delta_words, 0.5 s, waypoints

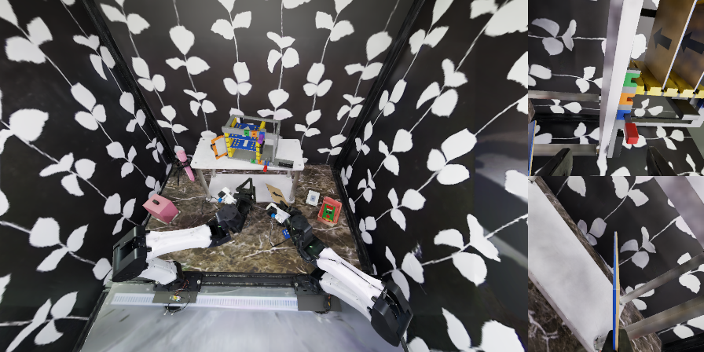R 93 683 406, -30 16 94, 60 -73 32, 3. L -42 580 431, 28 -10 95, -16 -99 -5, 56. Camera 908, 2 77 64, 100 -2 0

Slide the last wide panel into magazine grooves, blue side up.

R right 1 up 5 away 3 tipnear 13 cw 7 tipleft 42 close 3 L right 20 down 50 near 46 tipaway 4 cw 16 tipright 10 open 1
